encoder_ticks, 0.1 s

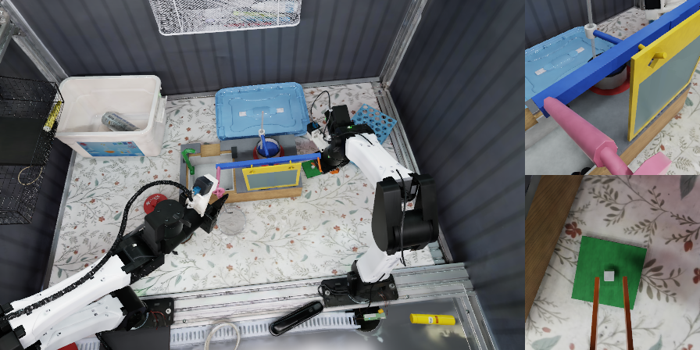R joints 5 97 69 -45 -5 -19, 364 -263 84, 27 11 -96, 41 -91 1, 30. L joints -51 59 32 6 -9 1, 244 46 204, 70 -62 -35, -68 -73 -7, 36. Camera -91 -49 923, 46 -3 -89, -10 -99 -2
2100,3149,2828,1533,1995,1833,30,1468,2720,2412,2119,1948,2064,36

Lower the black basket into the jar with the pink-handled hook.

2100,3149,2828,1533,1995,1833,31,1452,2710,2410,2101,1928,2055,50
